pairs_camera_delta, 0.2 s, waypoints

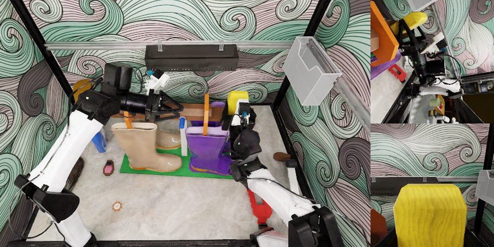R 181 -67 743, 6 -90 44, 100 4 -5, 66. L -23 -35 612, 97 19 15, 19 -26 -95, 57. Camera 888, -1 -64 -77

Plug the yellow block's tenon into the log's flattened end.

R: position x=+1 y=-1 z=+1 rotation rx=-0.6 ry=-0.2 rz=+0.4 grip=-41 | L: grip=+1
